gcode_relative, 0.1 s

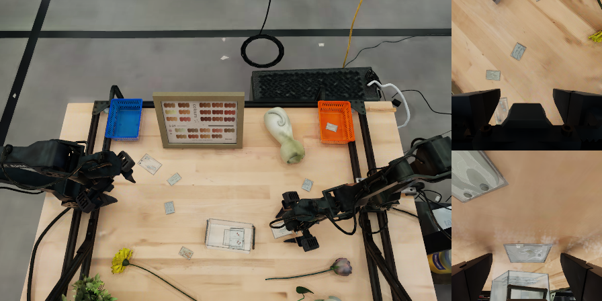R -83 -174 11, -19 60 -78, -95 -30 0, 72. L -9 293 167, -2 -36 -93, -68 69 -25, 67. Camera -275 -10 1047, 40 2 -91, 1 -100 -1

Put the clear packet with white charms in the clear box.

T1 G91 G1 X0.0 Y0.0 Z0.0 A0.1 B0.1 C-0.1 S68.1
